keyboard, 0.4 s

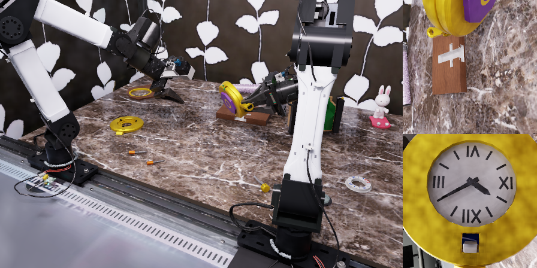R 117 380 855, -88 41 23, 43 90 3, 21. L -52 381 975, 74 64 22, -34 63 -69, 79. Camera 527, -1 48 88, 100 1 0

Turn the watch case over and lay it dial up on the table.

R> a2 f15 w6 i10 q9 l7 x14 L> d2 r7 w5 i1 l1
